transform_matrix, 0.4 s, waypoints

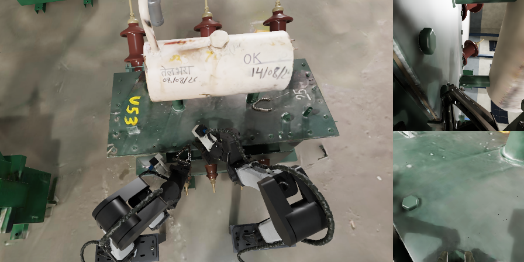R 340 -36 12, 54 69 -49, 75 -65 -8, 15. L 294 -3 30, 90 -42 -15, 14 -5 99, 90. Camera 58 -22 803, 38 -2 -92, -10 -100 -1
right matrix: 0.377 0.753 0.540 0.340 0.322 -0.653 0.686 -0.036 0.868 -0.085 -0.489 0.012; gripper: 0.015
left matrix: 0.421 0.142 0.896 0.294 0.907 -0.047 -0.419 -0.003 -0.017 0.989 -0.149 0.030; gripper: 0.090

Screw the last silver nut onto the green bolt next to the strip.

right matrix: 0.418 0.755 0.505 0.331 0.333 -0.645 0.688 -0.035 0.845 -0.119 -0.521 -0.001; gripper: 0.029
left matrix: 0.411 0.176 0.894 0.294 0.912 -0.085 -0.402 0.002 0.005 0.981 -0.196 0.019
